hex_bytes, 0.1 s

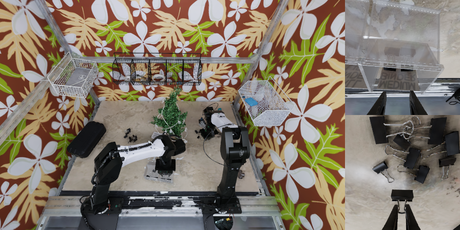R 230 850 493, 1 100 -1, 94 0 35, 10. L -34 816 253, -2 96 -27, 100 1 -4, 28. Camera 891, 0 77 64, 100 0 0

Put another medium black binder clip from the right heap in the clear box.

7797BA7DB8008037A5F577EA7547E77F88137B7B1D
